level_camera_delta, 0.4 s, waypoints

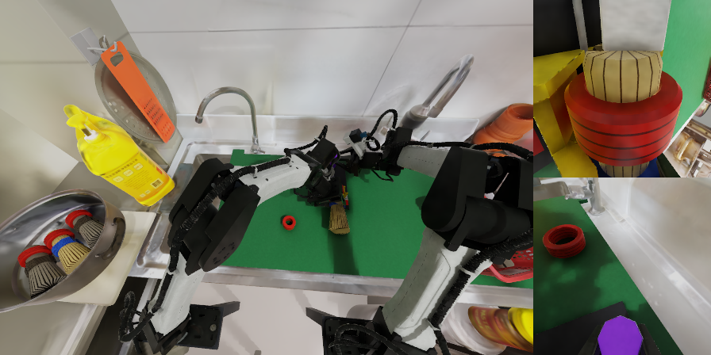R 238 495 414, -77 41 48, 53 0 85, 26. L 208 513 241, 66 73 -17, 72 -68 -12, 38. Camera 556, -3 83 56, 100 3 0

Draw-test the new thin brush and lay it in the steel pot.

R500500500500500500534 L500499500499501499462
